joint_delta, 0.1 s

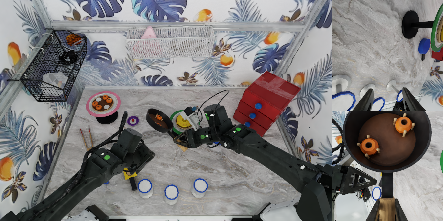R joints 35 84 64 -22 -37 20, 268 6 210, 14 84 -53, 59 -50 -64, 20. L joints -35 61 48 -40 9 -71, 220 117 154, 39 -47 -79, 41 -68 61, 44. Camera -116 58 874, 62 -1 -78, -1 -100 1

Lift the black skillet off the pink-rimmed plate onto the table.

R519525492479533402480 L537536494410507593501
